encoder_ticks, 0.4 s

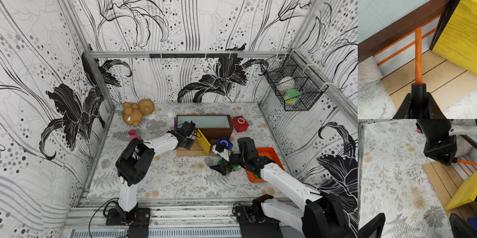R joints 19 61 31 -16 -40 -33, 224 -114 140, 29 78 -56, 94 -35 0, 88. L joints -41 111 74 -22 -5 -6, 373 16 72, 47 -25 -85, -54 -84 -5, 17. Camera -146 69 908, 64 -1 -77, -2 -100 0
2269,2746,2402,1864,1596,1667,88,1587,3307,2893,1794,1987,1981,17

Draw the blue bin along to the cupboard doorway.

2269,2746,2402,1864,1597,1667,89,1584,3317,2891,1799,1981,1982,0
